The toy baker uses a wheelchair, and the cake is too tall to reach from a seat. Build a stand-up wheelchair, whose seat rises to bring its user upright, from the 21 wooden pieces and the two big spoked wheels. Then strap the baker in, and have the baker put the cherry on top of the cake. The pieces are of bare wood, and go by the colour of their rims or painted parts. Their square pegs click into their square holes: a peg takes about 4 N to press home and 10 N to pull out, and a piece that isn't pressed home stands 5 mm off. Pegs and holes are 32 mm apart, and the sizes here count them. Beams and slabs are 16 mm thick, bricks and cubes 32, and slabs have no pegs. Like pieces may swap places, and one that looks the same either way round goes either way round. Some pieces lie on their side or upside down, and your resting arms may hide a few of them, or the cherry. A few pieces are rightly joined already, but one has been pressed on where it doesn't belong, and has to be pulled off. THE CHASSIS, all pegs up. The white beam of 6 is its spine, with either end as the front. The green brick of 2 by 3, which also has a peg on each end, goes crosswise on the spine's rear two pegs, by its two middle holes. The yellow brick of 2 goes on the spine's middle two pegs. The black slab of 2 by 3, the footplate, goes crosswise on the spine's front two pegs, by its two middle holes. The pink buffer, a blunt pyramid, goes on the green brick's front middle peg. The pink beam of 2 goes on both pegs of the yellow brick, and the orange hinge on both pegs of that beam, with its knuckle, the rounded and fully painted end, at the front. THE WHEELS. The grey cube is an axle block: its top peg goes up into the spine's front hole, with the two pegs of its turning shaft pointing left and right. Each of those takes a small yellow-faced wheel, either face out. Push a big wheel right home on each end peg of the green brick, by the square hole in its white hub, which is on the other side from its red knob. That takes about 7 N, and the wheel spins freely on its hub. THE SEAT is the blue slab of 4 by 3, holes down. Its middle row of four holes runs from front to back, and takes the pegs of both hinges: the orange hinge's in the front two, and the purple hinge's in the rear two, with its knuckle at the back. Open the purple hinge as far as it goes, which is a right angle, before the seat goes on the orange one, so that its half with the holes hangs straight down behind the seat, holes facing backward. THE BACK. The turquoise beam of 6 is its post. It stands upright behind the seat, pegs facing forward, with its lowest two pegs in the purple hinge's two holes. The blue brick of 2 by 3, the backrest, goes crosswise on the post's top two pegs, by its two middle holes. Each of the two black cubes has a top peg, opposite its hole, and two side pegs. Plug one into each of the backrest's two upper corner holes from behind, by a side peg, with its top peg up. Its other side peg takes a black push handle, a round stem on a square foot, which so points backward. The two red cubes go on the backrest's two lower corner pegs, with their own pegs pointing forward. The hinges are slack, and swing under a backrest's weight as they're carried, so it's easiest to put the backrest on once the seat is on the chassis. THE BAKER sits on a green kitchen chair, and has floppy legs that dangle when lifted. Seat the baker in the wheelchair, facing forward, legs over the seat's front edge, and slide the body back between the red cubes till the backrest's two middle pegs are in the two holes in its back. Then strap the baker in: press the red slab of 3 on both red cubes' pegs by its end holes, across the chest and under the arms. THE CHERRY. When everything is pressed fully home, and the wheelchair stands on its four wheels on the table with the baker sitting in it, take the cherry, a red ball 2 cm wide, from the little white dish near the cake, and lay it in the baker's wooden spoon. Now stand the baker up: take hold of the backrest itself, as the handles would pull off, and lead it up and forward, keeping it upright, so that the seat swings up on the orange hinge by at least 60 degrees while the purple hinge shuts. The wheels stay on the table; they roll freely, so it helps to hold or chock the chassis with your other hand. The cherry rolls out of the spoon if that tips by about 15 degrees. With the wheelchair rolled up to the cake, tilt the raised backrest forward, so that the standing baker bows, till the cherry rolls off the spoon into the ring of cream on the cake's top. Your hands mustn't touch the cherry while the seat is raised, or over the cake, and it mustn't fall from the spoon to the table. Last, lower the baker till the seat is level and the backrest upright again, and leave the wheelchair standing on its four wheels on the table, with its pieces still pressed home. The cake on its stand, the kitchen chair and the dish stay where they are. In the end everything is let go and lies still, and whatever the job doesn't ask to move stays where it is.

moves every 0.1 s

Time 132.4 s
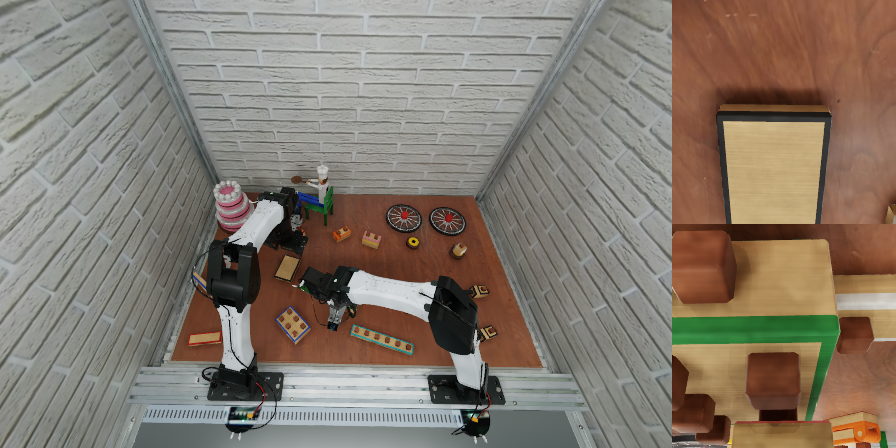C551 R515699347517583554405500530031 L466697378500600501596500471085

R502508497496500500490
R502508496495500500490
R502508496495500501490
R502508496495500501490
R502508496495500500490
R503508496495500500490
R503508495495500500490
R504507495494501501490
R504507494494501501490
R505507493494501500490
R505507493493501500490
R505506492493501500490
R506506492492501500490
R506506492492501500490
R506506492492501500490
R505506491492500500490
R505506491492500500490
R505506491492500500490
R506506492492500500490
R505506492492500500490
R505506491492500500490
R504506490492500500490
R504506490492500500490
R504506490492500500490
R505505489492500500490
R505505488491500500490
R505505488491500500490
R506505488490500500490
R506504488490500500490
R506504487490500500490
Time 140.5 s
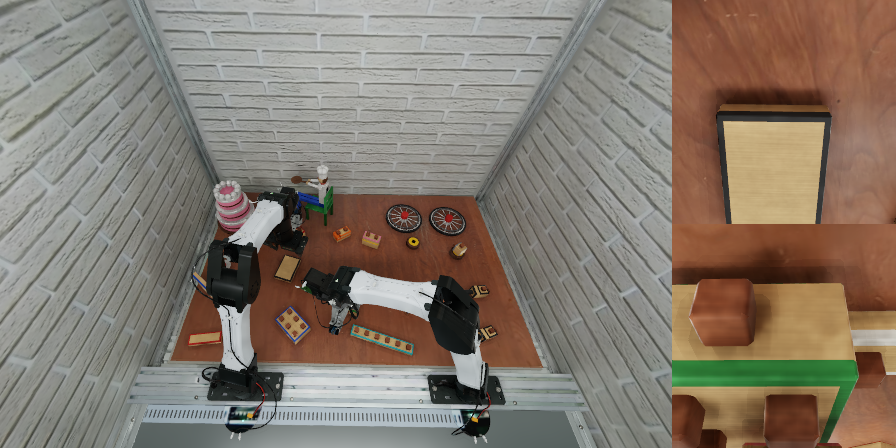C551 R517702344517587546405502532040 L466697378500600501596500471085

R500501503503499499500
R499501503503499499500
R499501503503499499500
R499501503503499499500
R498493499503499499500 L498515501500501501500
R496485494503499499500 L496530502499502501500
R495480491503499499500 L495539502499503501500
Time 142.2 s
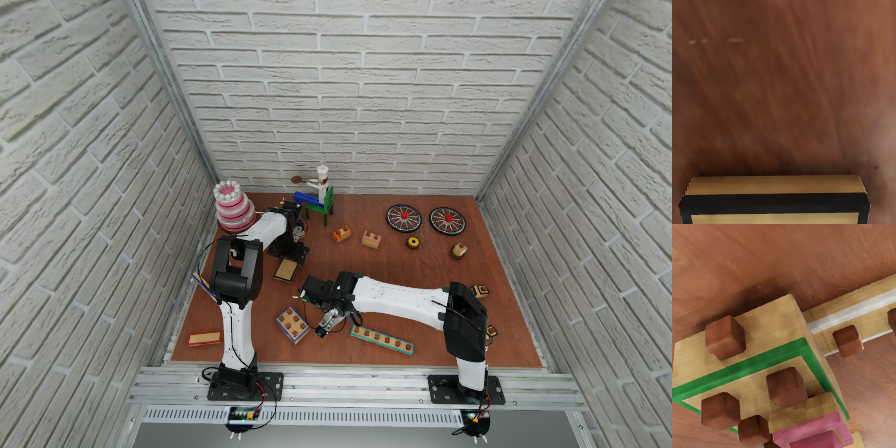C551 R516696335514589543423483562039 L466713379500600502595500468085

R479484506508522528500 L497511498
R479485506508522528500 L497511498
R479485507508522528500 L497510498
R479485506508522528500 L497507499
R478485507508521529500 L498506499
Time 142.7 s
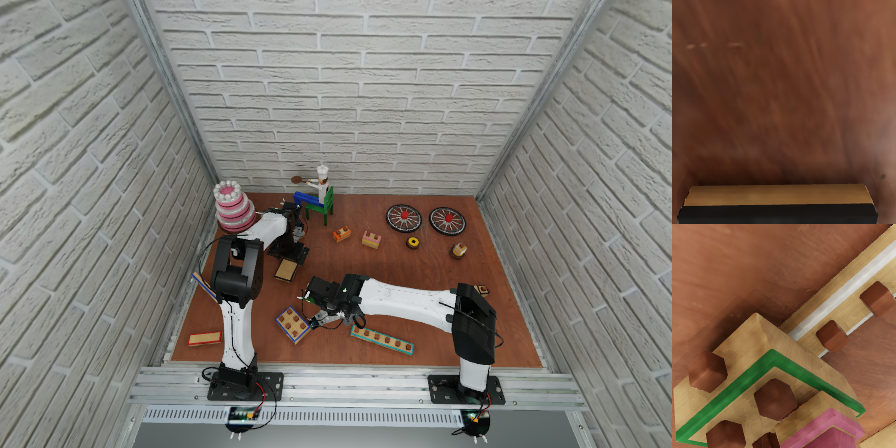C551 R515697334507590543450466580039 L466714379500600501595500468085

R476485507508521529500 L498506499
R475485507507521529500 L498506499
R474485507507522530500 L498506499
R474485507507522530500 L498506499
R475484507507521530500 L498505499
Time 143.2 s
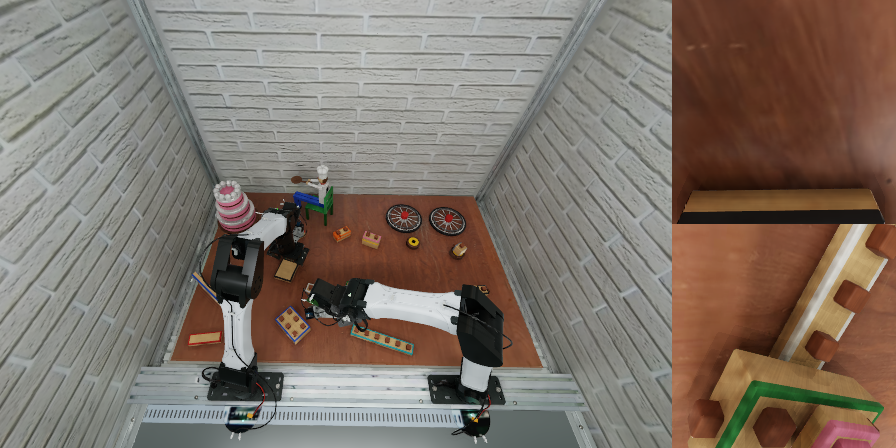C551 R513699333499590544481457588039 L465715379500600501595500468085

R474482507507521531500 L499504499
R474481507506521531500 L500502499
R473480507506521532500
R473480508505521532500
R474480508505521532500
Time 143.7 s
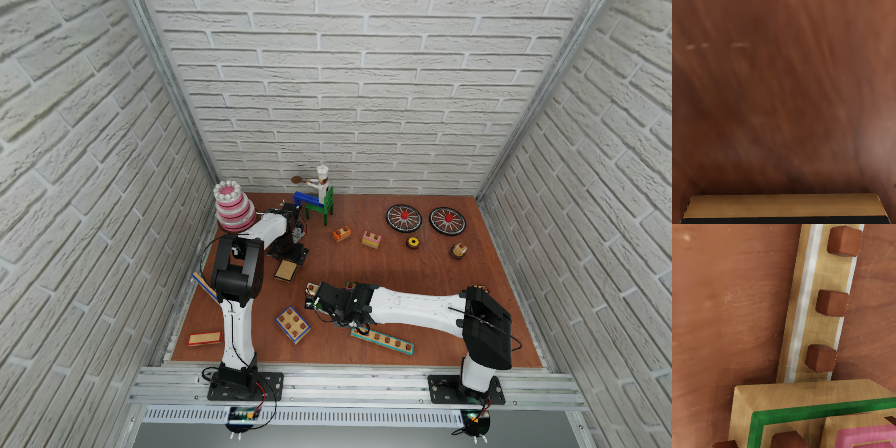C551 R512700333492589545510456589039 L465716379500600500595501468085

R473479508505522532500
R473478508505522532500
R473478507505521532500
R473479507505521532500
R473479508505522532500
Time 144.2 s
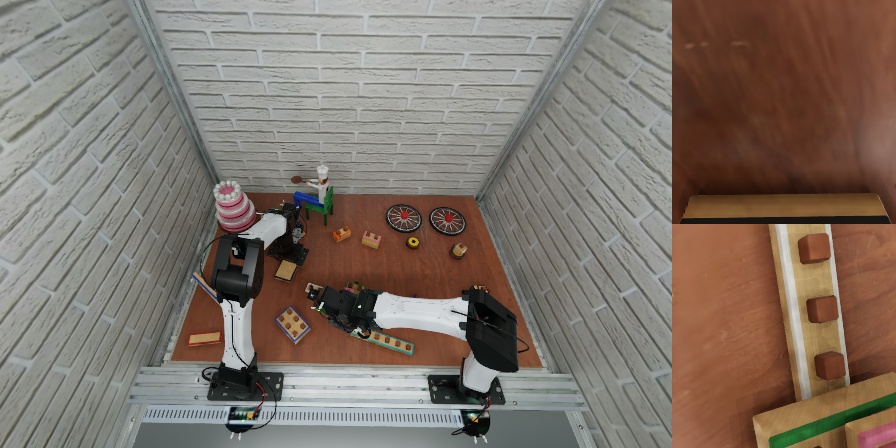C551 R510702332484587547544464582039 L465716379500600500595501468085

R472479509506522533500
R472478509506523533500
R473478510506523533500
R473476511507523533500
R476476512507523532500
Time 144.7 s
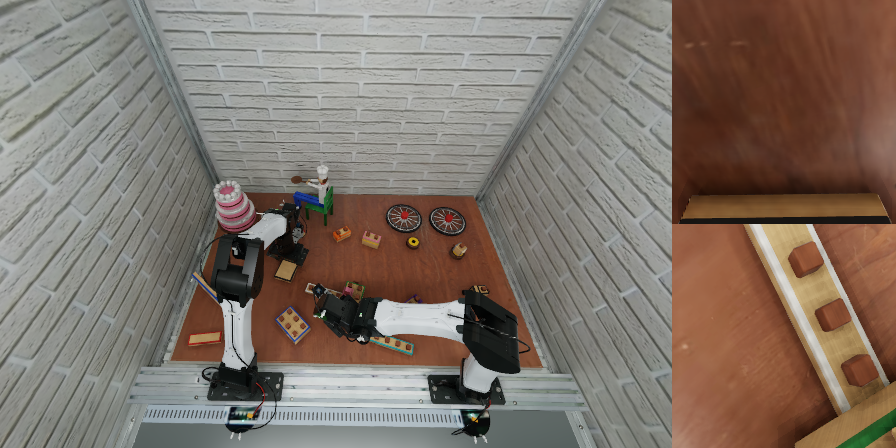C551 R506704331477583550570479568039 L465716379499600500595501468085

R477475511507523532500
R477473512507521530500
R478472512508519528500
R480472513508513523500
R482473512508509519500
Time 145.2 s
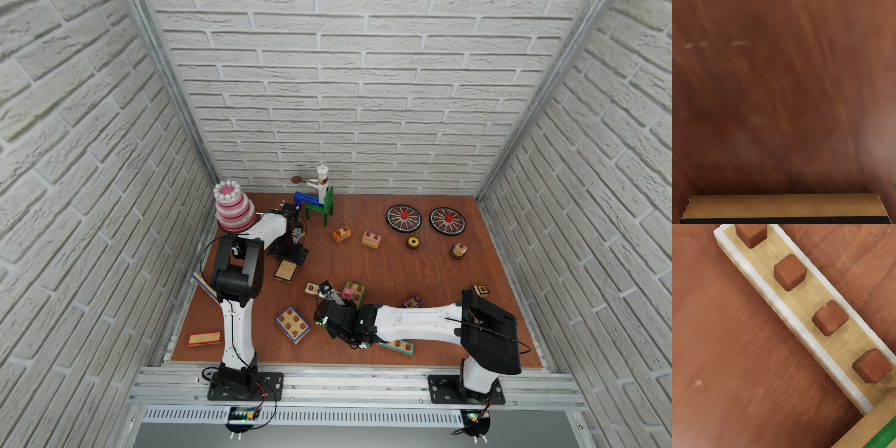C551 R504705330473579554584493554039 L465716379499600500595501468085

R484473512509506516500
R485473512509505514500
R486473511509504513500
R486473511509504512500
R486473511509504512500
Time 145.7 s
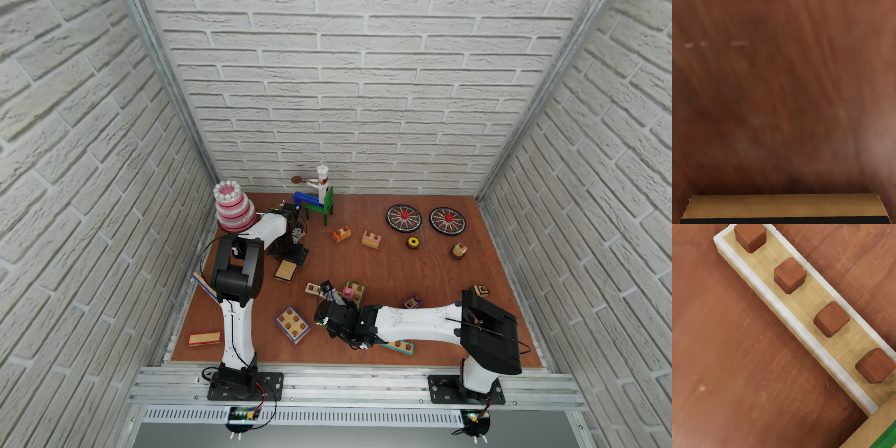C551 R504705330472579555585495552039 L465716379499600500595501468086

R486473511509503512500
R486473511509503511500
R486473511509503511500
R486473511509503511500
R486473511509503511500
R486473511509503511500
R486474511509503511500
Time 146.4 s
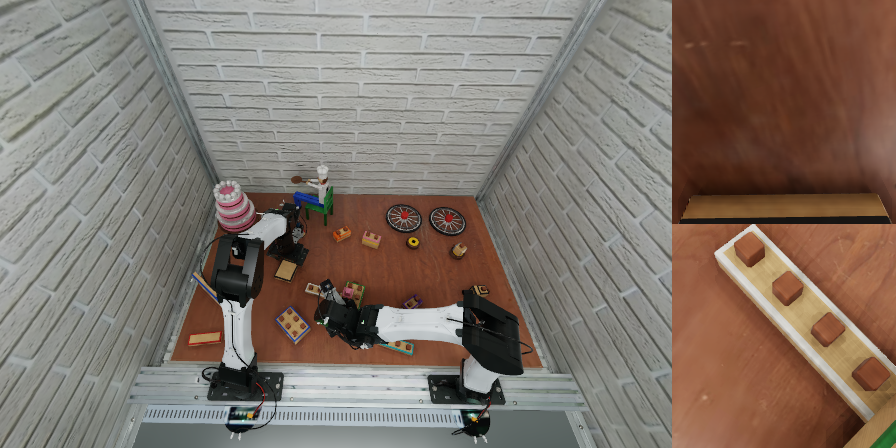C551 R503703332470576557586496551039 L465716379499600500595501468086

R487479509507502510500
R490486506505502507500
R492491504503501505500
R493493503503501504500
R493493503502500504500
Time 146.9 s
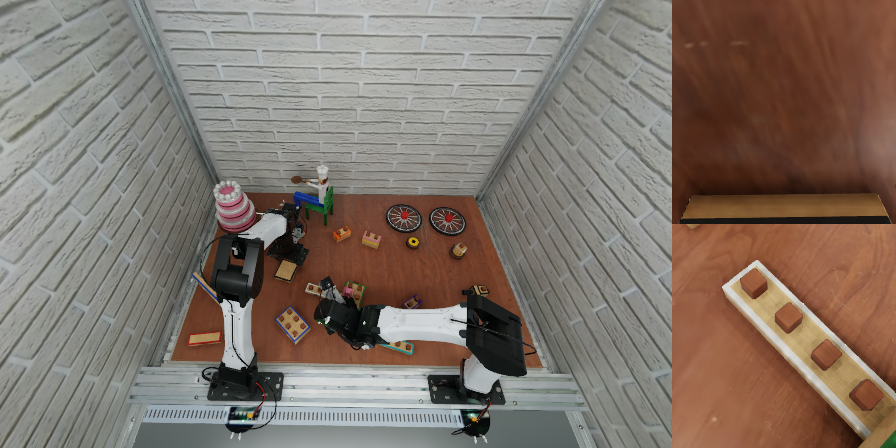C551 R502700333468573560587497549039 L465716379499600500595501468086

R493493503502500504500
R493493503502500504500
R493493503502500504500
R493493503502500504500
R493493503502500504500
R493493503502500504500
R494494503502500504500
R495495502501500503500
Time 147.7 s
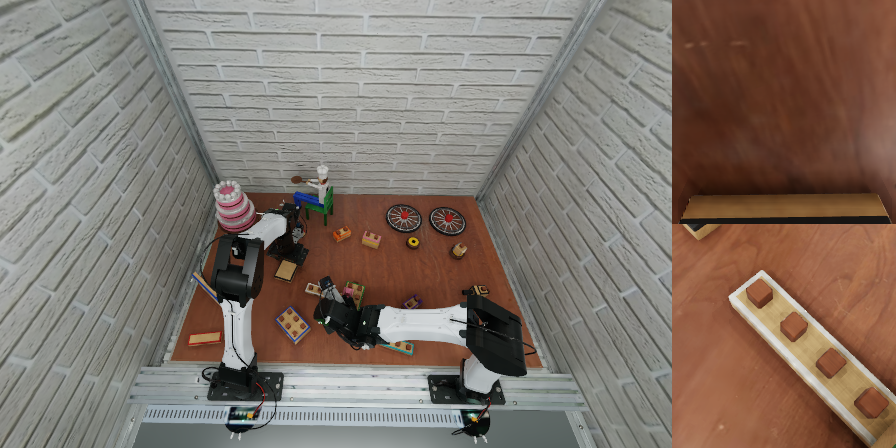C551 R501699333467572561587499549039 L465716379499600500595501468086

R497497501
R498498501
R499498501
R499498501 L500500500500500500460
R499498501 L500500500500500500460
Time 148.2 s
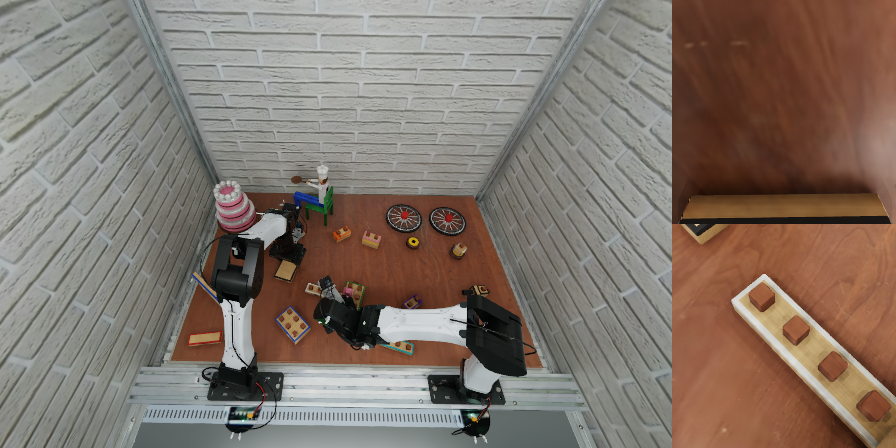C551 R501699333466572561587499549039 L465716379500600500595501468065

R499498501 L500500500500500500460
R499498501 L500500500500500500460
R499498501 L500500500500500500460
R499498501 L499500500500500500460
L500487500
L501474499
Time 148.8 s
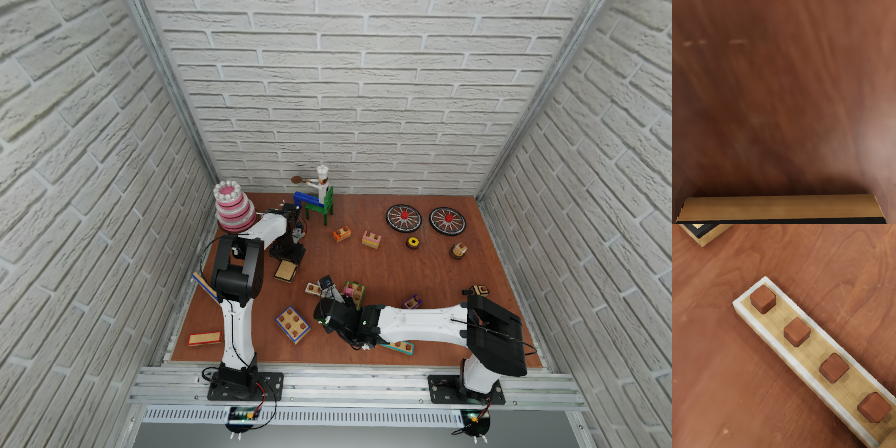C551 R501699333466571561587499549039 L465716378499600499595500468063

L516463491
L530454485
L539456477
L543458474504499499490
L539464475504497499490
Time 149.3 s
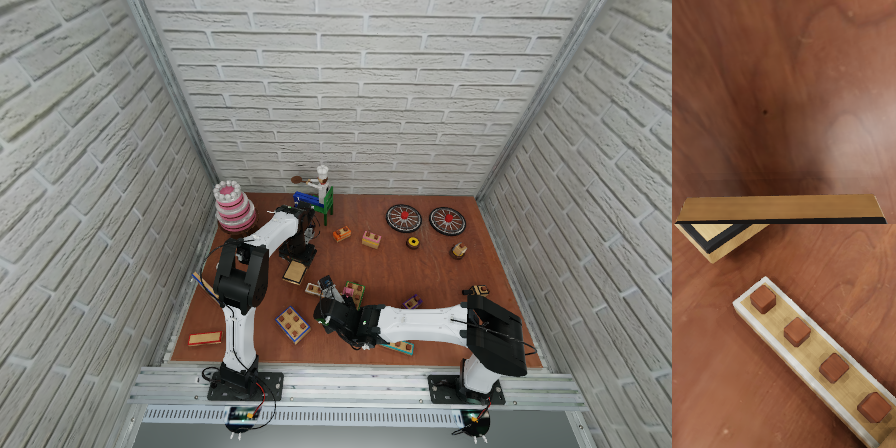C551 R501699333466571561587499549039 L477706372498600499594501466063

L524474481503495499490
L521480477501495499490
L519482476501496499490
L522481475502497499490
L522479478503498499490
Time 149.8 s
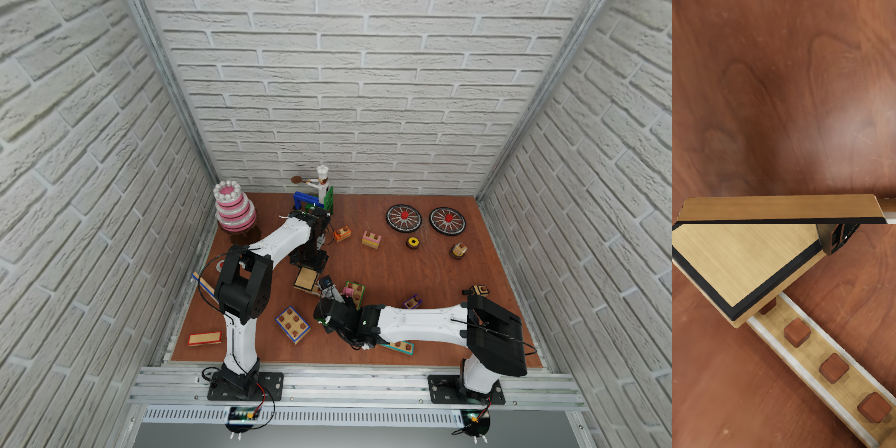C551 R501698333466571561587499549039 L486703364498600498595501467063

L516480484503497499490
L509487488503497499490
L505493491502497499490
L504495492503498499490
L506494497504499498490
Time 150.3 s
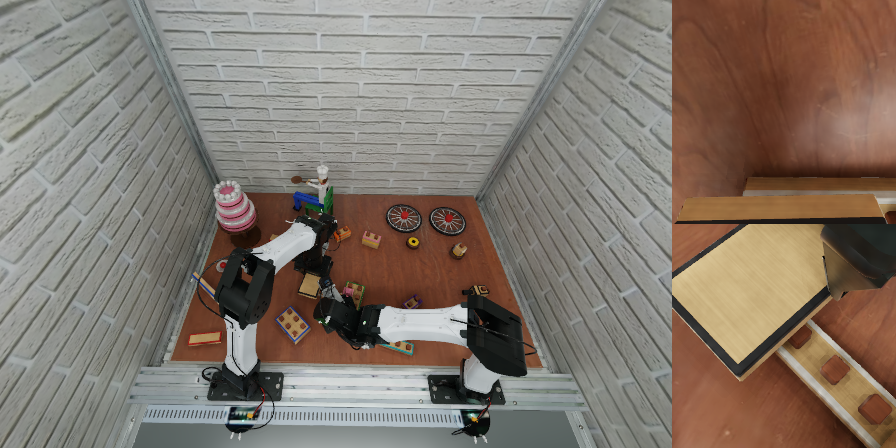C551 R500698333466571561587500549039 L489705359497600497595502469063

L507494498505499498490
L508493500505499497490
L508493499505499497490
L507491501505500497490
L506488501505500497490
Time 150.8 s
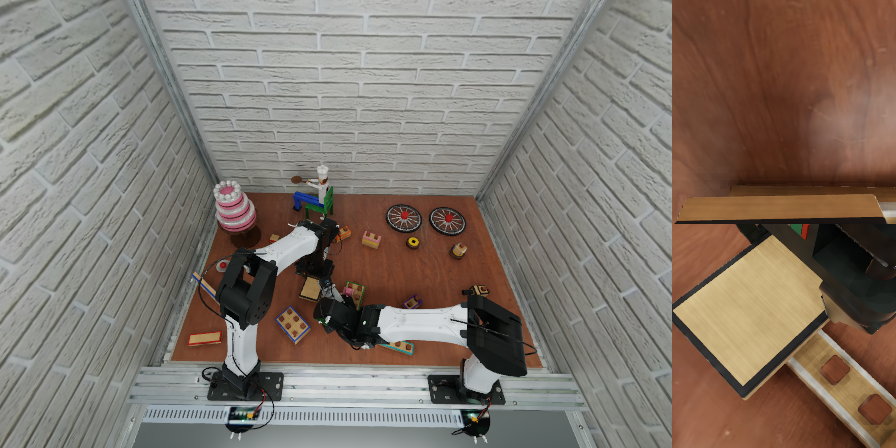C551 R500698333466571561587500549039 L490707357497600497595502470063

L506486502505500497490
L505486502505500498490
L505486501504500498490
L504486501504500498490
L504486501504500498490
L504486502504500498490
L504486502504500498490
L504486502504500498490
L504486502504500498490
L504486502504500498490
L503487501504500498490
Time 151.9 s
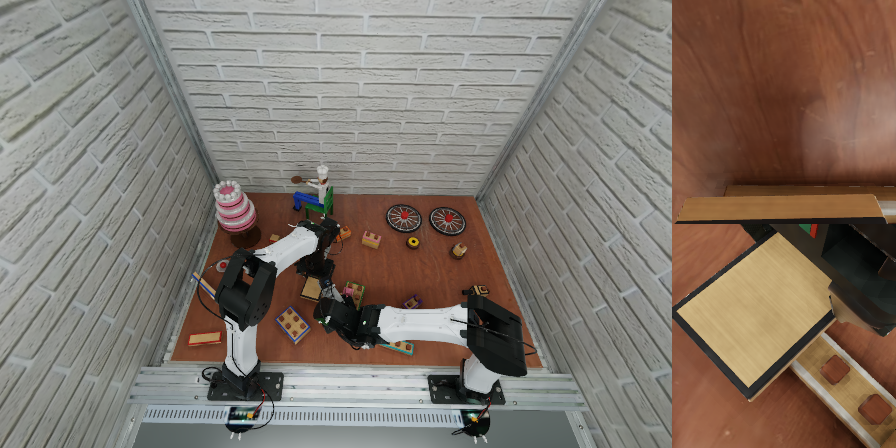C551 R500698333466571561587500549039 L491706358498600499595501470063

L503490501503500498490
L501494501
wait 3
L500503501
L500505501500501501490
L501506501
L500509501
L501512501499502501490
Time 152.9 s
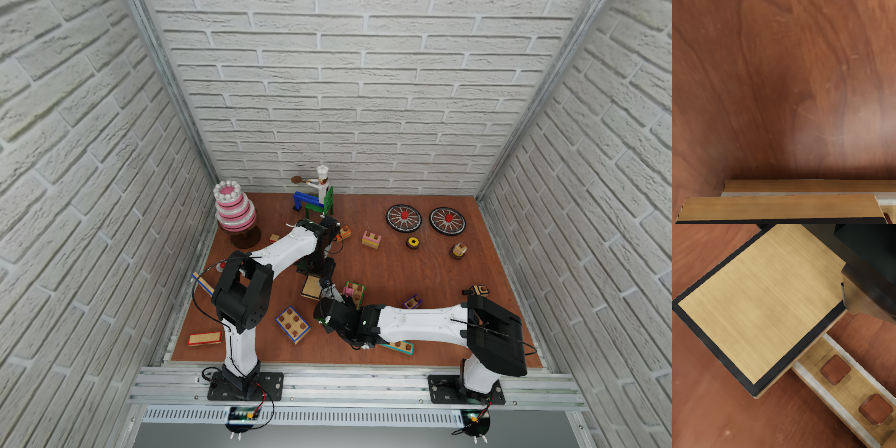C551 R500698333466571561587500549039 L491704358500600501595501470063

L500513501499502501490
L500513500498502502490
L499512499498502502490
L499512498498502502490
L499512498498502502490
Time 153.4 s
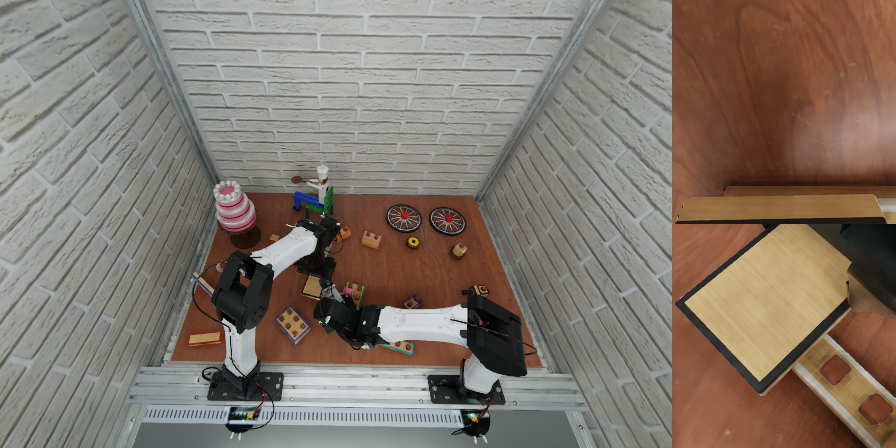C551 R500698333466571561587500549039 L492704359500600502595501470063

L499512498497502502490
L499512498497502502490
L499511498497502502490
L499511498497502502490
L499511498497502502490
L499511498497502502490
L499511498497502502490
L499510499498502502490
L499507499
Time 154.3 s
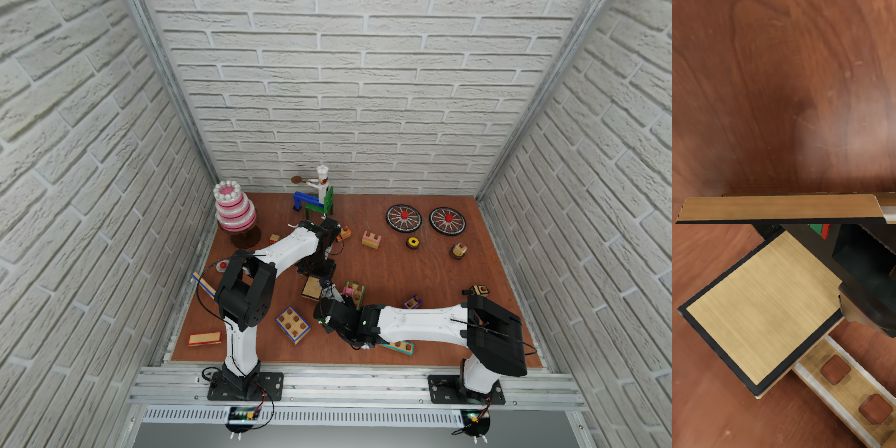C551 R500698333466571561587500549039 L491707358499600500595501468063

L499503500
hold
hold
hold
L500502499
hold
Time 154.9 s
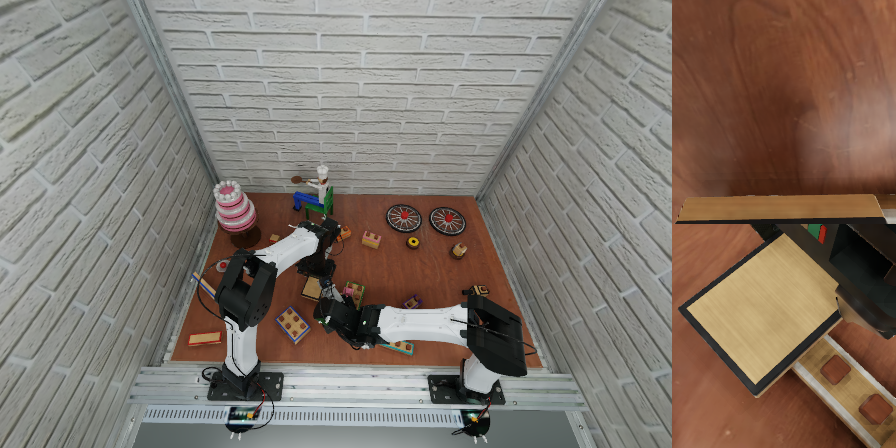C551 R500698333466571561587500549039 L491707358498600500595502468063

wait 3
L500502500
L500504500
L500503500
L500502500
hold
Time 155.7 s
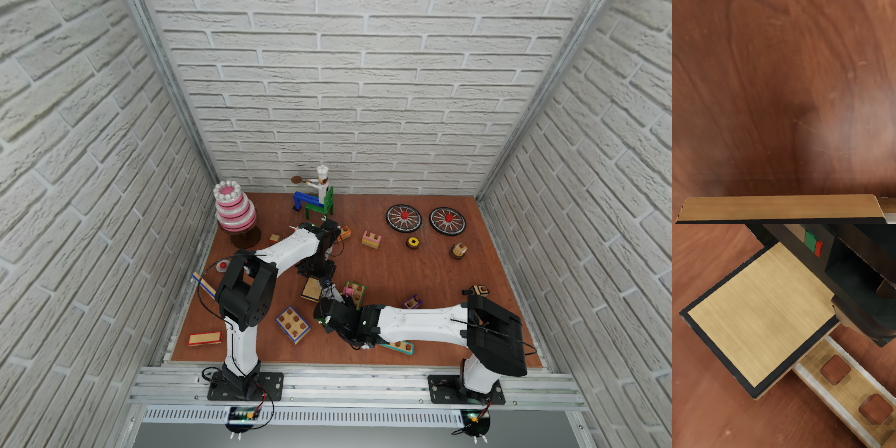C551 R500698333466571561587500549039 L491708358498600500595502468063

hold
L500502500
L499503499
L499504499
L500504499
L500503501
L500503501
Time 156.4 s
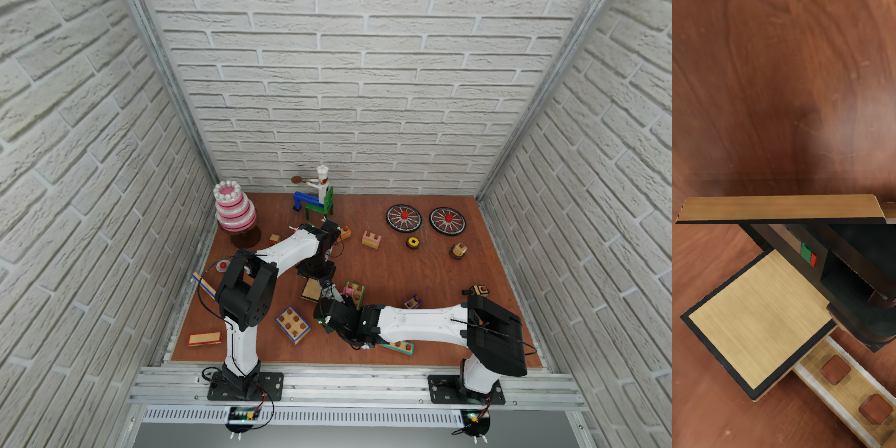C551 R500698333466571561587500549039 L491709358498600500595502467063

L500505500
L499506500
L499507500
L499507499
L499505499
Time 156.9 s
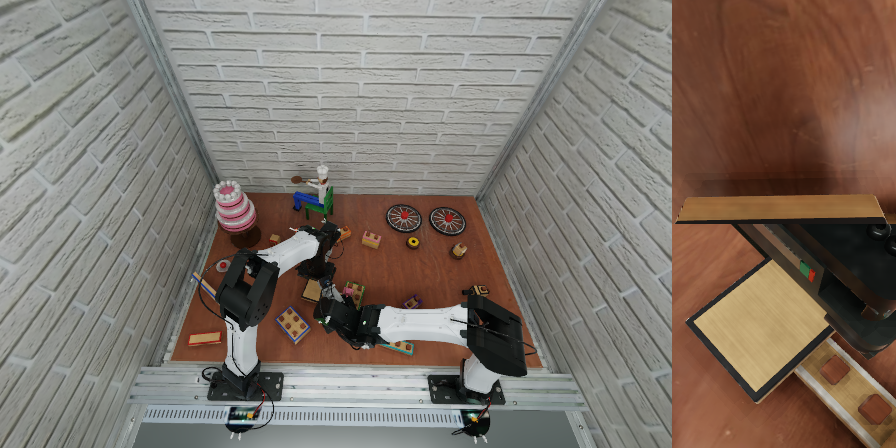C551 R500698333466571561587500549039 L491710358498600501595502467063

L499503500
L499502500
L499502500
L499502500
L499502500
L499502500
L499502500
L499502500
L499502500
L499502500
L499502500
hold
L499502500
L499502500
hold
L499505500
L499509500
L498512498498500501490
L497515496497500502490
L497518495497500503490
L496519494496500503490
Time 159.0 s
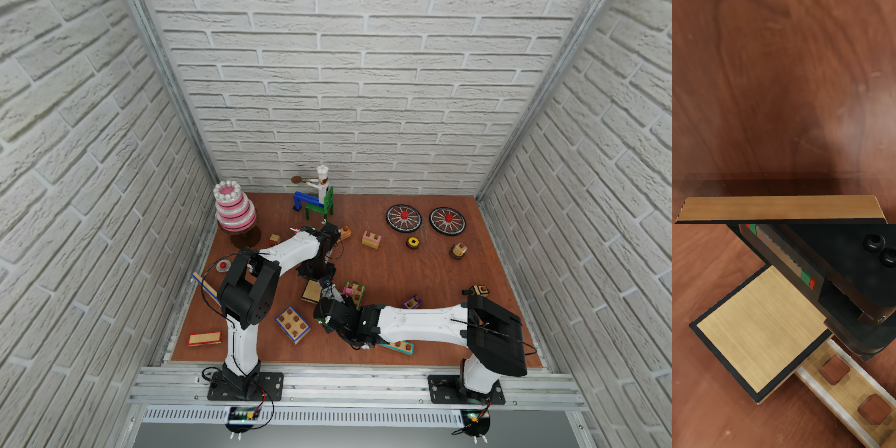C551 R500698333466571561587500549039 L491712358498600500595501468063

L495517494497500503490
L494520493496500504490
L494523493496500505490
L493525492495500505490
L492527491495500505490
L492530490494500506490
L492531490494500506490
L492530490494500506490
L492530490494500506490
L492530490494500506490
L492530490494500506490
L492530490494500506490
L492530490494500506490
L492530490494500506490
L492530490494500506490
L492530490494500506490
L492530490494500506490
L492530490494500506490
L492530490494500506490
L493524492496500505490
L495518494497500504490
L496513495498500503490
L497507497499500502490
L498504498
L499501499500500501490
L499501499500500501515
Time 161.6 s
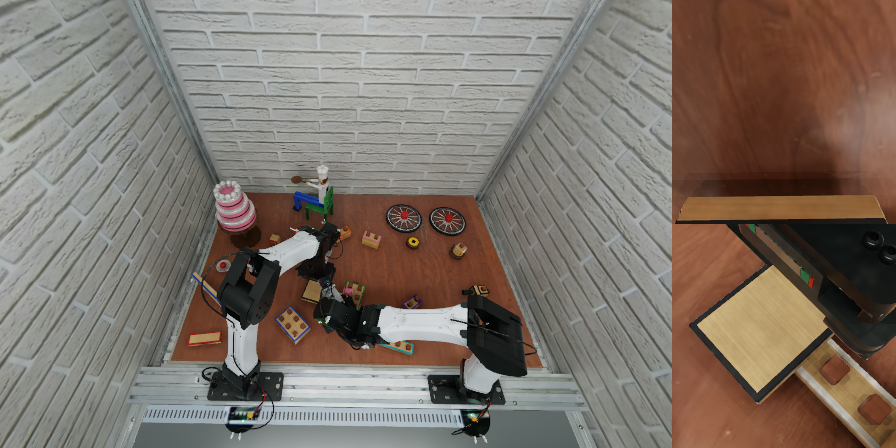C551 R500698333466571561587500549039 L491712358499600499595501468063

L499502499500500501515
L499502499500500501514
L500498499
L501494500
L501494500
L501482500
L502470501
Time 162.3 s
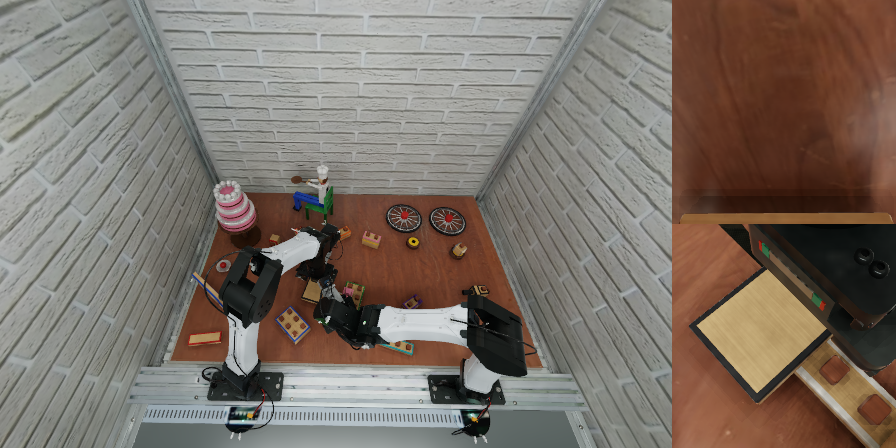C551 R500698333466571561587500549039 L491714358497600498595502468077

L501457509503496500500
L502448518505493500500
L500454517505492500500
L496466522504486500495
L491478527503482501495
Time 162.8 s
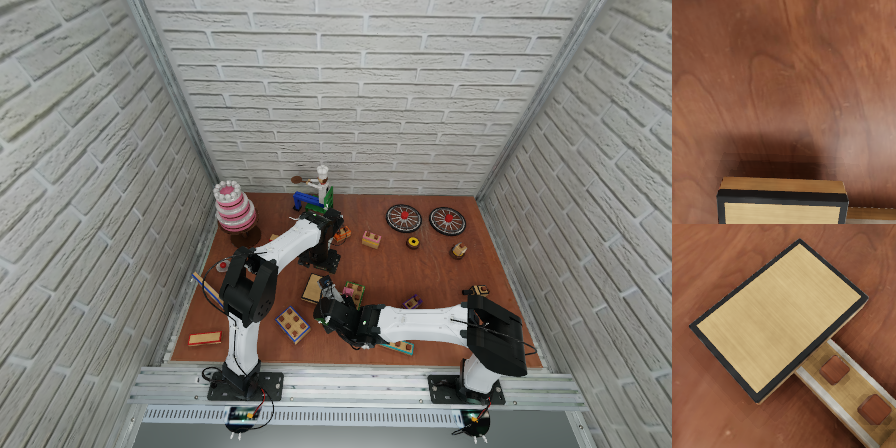C551 R500698333466571561587500549039 L493701364498600504596503473075

L491485526503483501500
L489486531504481501500
L489483533505479501500
L492483529506482500500
R503495508499499497500 L488483531507480500493
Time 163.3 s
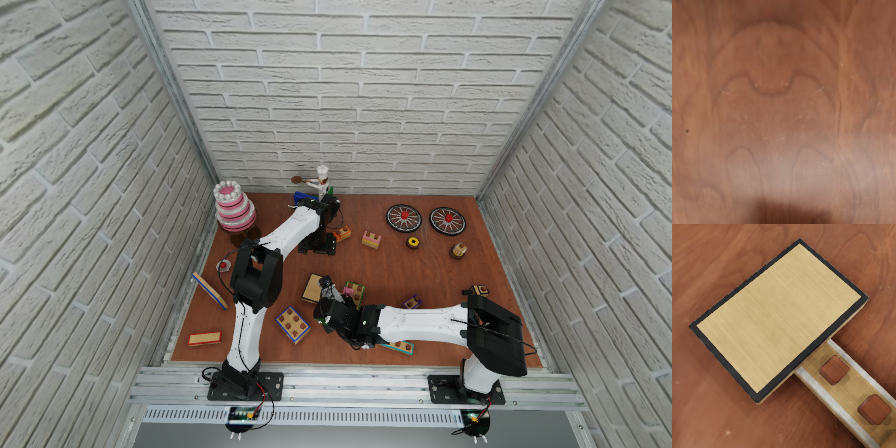C551 R500698333466571561587499549039 L490700378495600508600505496071

R507489517498498494500 L485483532507478501493
R506489516498498495500 L489484527506482500500
R512488521497496492505 L487485526506482500500
R517490523495493488505 L485486523505482500500
R518489524494492488500 L486485526506482500500
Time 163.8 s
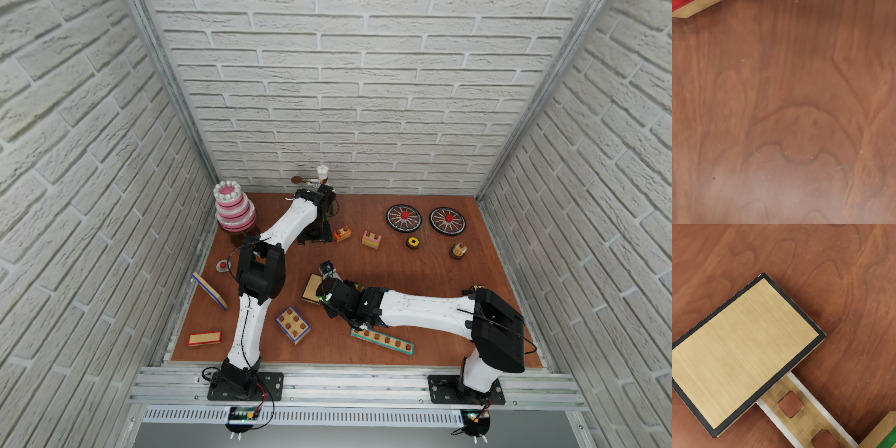C551 R503692343470575559586495551043 L487698390493599513598505518066

R520491529494491487500 L483486526507482500492
R521498528493489485500 L482486524506481500492
R520502528492488484500 L482486524506481500500
R519508530490488484500 L482486525507481500500
R519517530489487483500 L480487522507481500500
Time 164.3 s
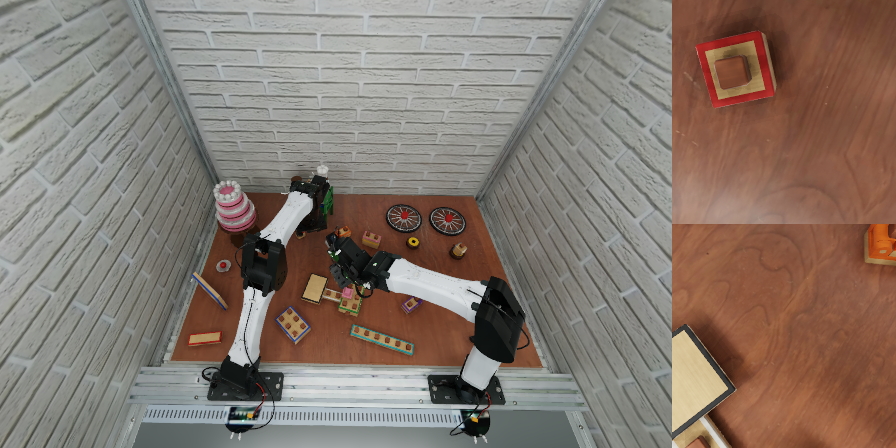C551 R511685359474581553582489557043 L481697400490598517592503538059

R519522527488487483500 L480487520506482500500
R521522526487486485506 L481487518506484500495
R522520526487486487506 L483488515506485500495
R522519525487487488500 L484488511505487500500
R523521525486486489500 L489488507504491500500
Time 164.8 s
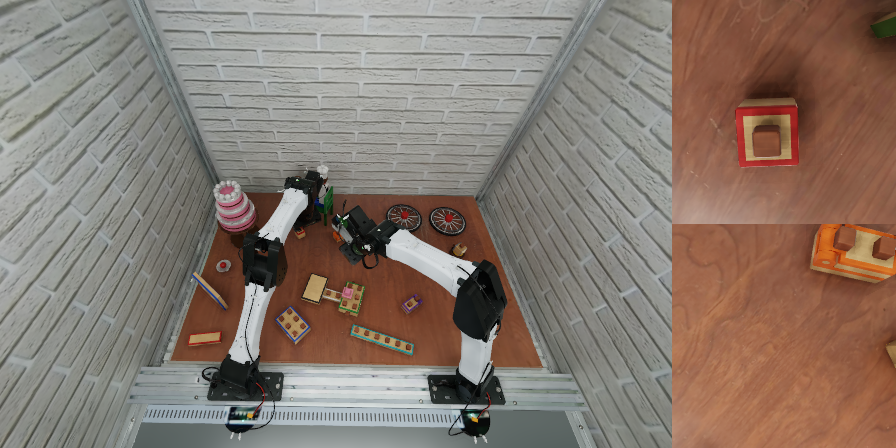C551 R520685376480588543574484566049 L476697407487597520585500553055

R522523524486484490500 L492487505503494500500
R522525522486483490500 L495488502503496500500
R523527521486482491500 L496488501503497500500
R523528520486481493500 L496488501502497501500
R523528518486481494500 L495488500502497501500
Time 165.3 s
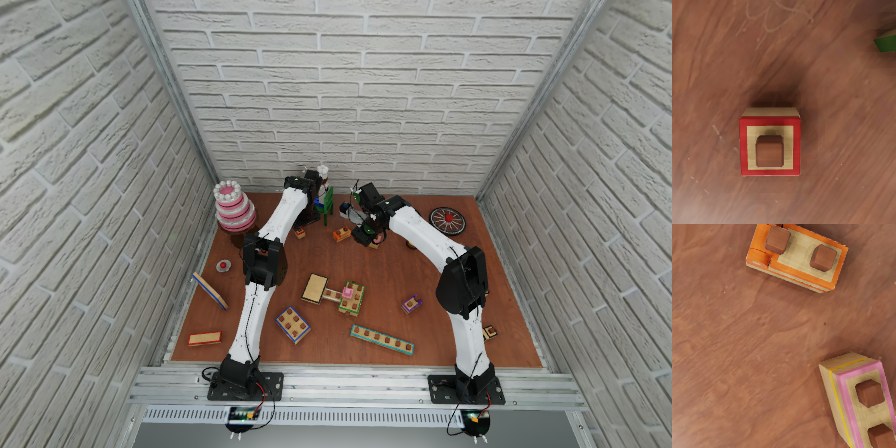C551 R529688391481593532562485577049 L475697408487597520583500555055

R525529515486481496500 L496488501502498500500
R523529510486482497500 L496489500
R520528504487484498500 L496488500
R515527500488486498500 L496488500
R508524495489488499500 L496488500502498500500
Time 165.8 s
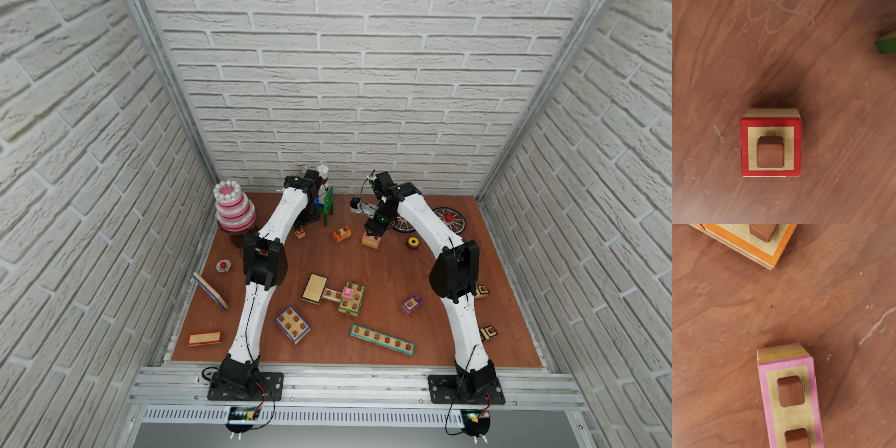C551 R539691400480595523549489586049 L475697407486597520583500555055

R506523494490490500505 L496488501502498500500
R506523493490492500505 L496488501502498500500
R506523494490493500500 L496488501503498500500
R507522496491494500500 L497489501503498500500
R507523495491495501500 L496489501502498500500
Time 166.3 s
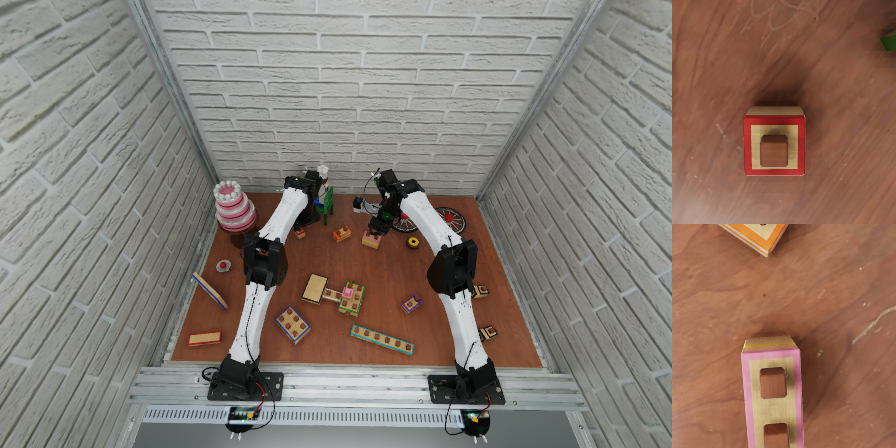C551 R542692401478596520543491590053 L475698407486597519583501555055

R506523494491495501500 L496487501503498500500
R506522495491495501500 L497486501503498500500
R503522495492496501500 L497486502503498500500
R501521493492496500500 L497486501503498500500
R499521491492497500500 L497486502503498500500
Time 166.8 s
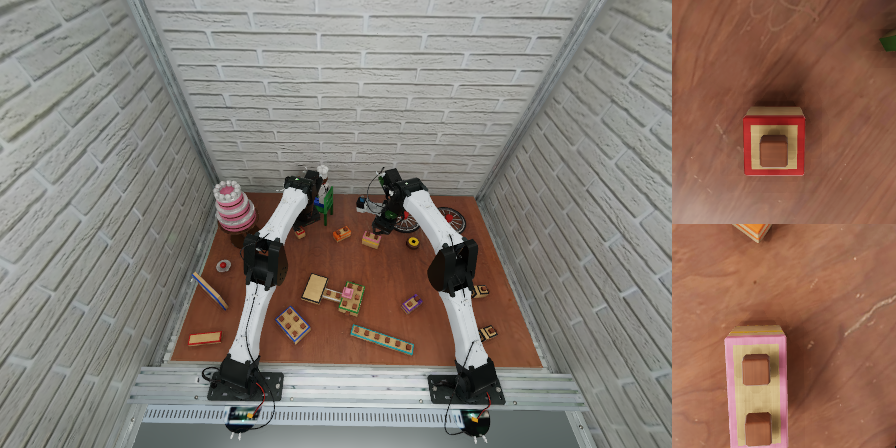C551 R544693402477596518540492591053 L475698407486597520583501555055

R498520491492498500500 L497487502503498500500
R498520491492498501500 L497487502503498500500
R498520491492498501500 L497487502503498500500
R497520491492498501500 L497487502503498500500
R498520492492499501500 L497487502503498500500
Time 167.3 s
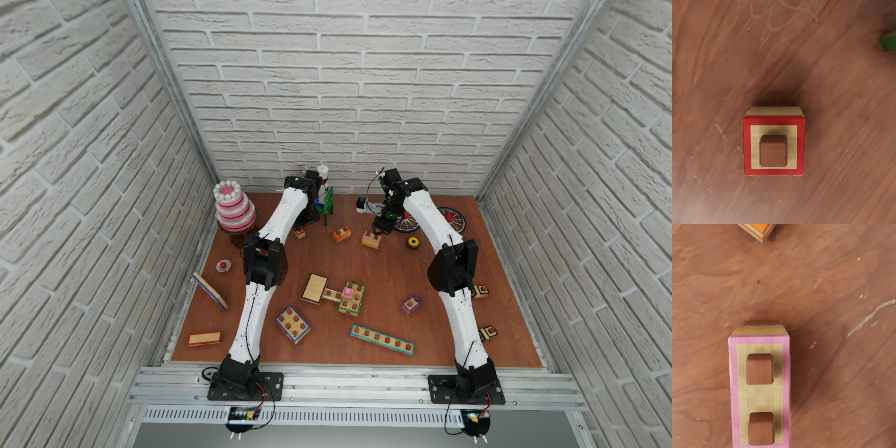C551 R544693402477596517539493592053 L475698407486597520583501555055

R498520492492499500500 L497487502503498500500
R498520492492499500500 L497487502503498500500
R498520492492499500500 L497489502503498500500
R499520491492499500500 L497491501
R498520492492499500500 L497493500
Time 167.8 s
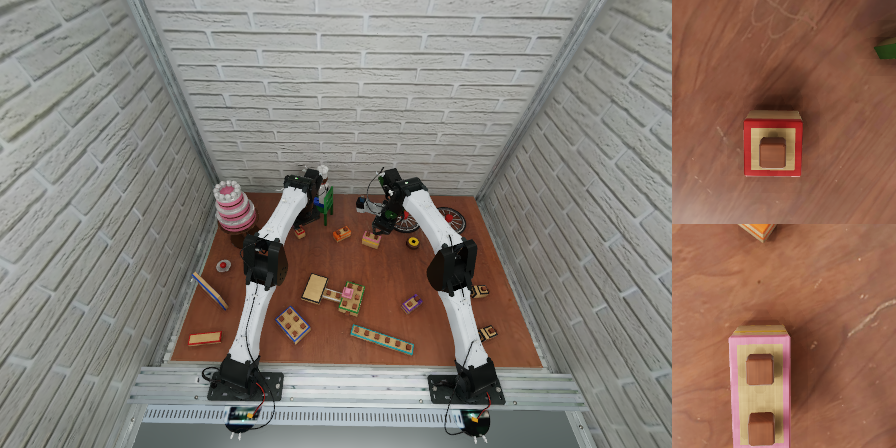C551 R544693402477596517539493592053 L475696408486597521583500556055

R498520492492499500500 L498493500
R498520492493499500500 L498493500
R499521491492499500500 L498493500
R499521491492499500500 L498493500
R498520491493499501500 L498493500
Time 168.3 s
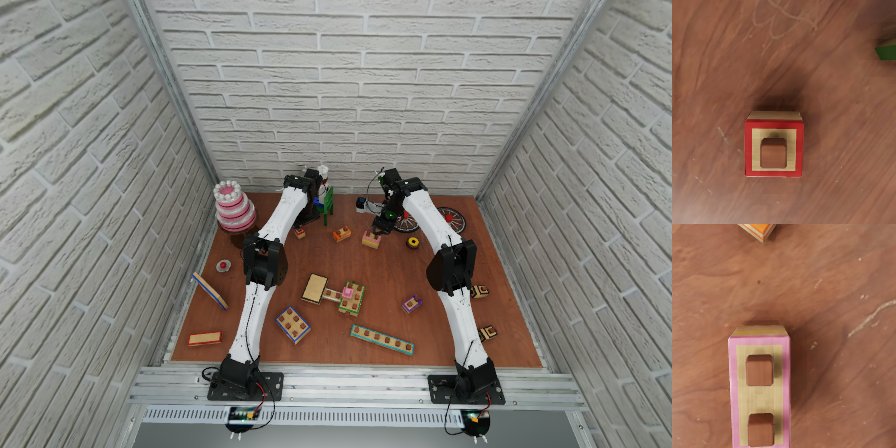C551 R544694402477596517539493592053 L475696408486597521582500557055

R498520491493499501500 L498493500
R498519491493499501500 L499493500
R498513493494499501500 L500493499
R497511494495499501500 L500493499
R497511494495499501500 L500493499
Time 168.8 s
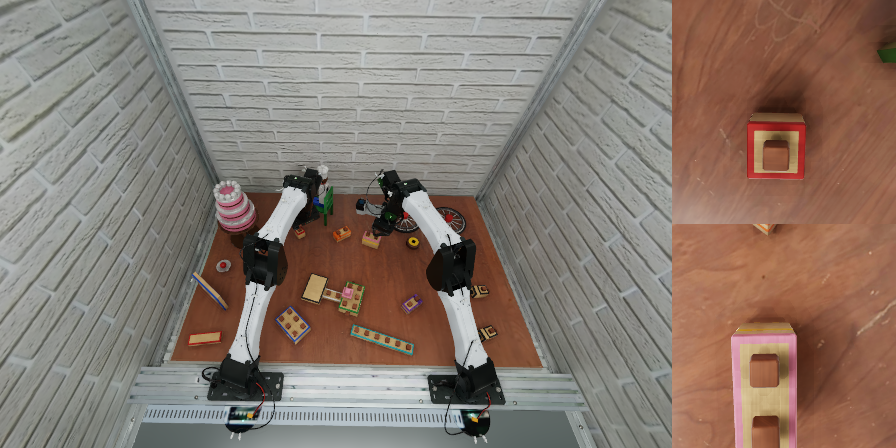C551 R544695402478596515539494592053 L474696408485597521582500557055

R498512494495499501500 L500493499
R498512494495499501500 L500494499
R498512494495499501500 L500493499
R495523495494499501500 L500494499
R492532497493500501500 L500493499
R492534497493500501500 L500493499
R492539497493500500500 L500493499
R493537497493500500500 L500493499
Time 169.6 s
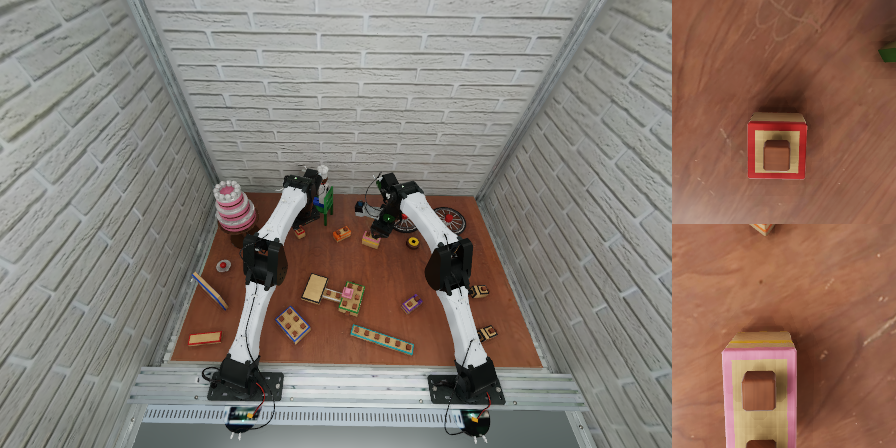C551 R544700403478596514539496592053 L474696408485597521582500557055

R493534497494500500500 L500493500
R493530496495500501500 L500493500
R493528495495500501500 L500493500
R492525495495500501500 L500493500
R491521496496500501500 L500493500
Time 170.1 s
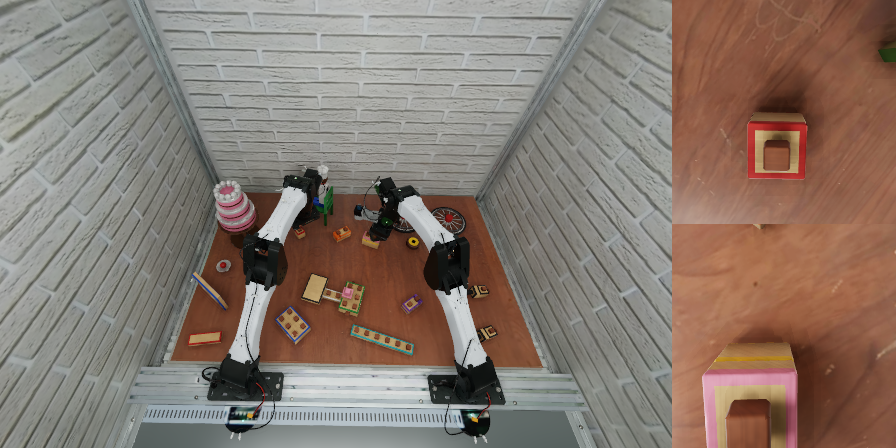C551 R544705403478597513539497592053 L474696408485597521582500557055

R491523495496500501500 L500493500
R491525495495500501500 L500493500
R491528494495500500500 L500493500
R492524494495500500500 L500493500
R493522494495500500500 L500494500
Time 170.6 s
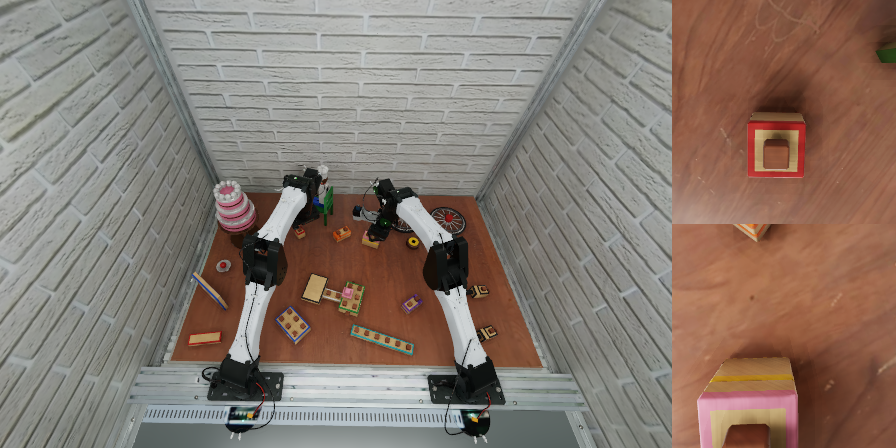C551 R542707404477596514539496592053 L474695408486597521582500557055

R495521493495500500500 L500496500
R496521492495500500500
R496520492495500500500
R496518492495500500500
R495514494496500500500
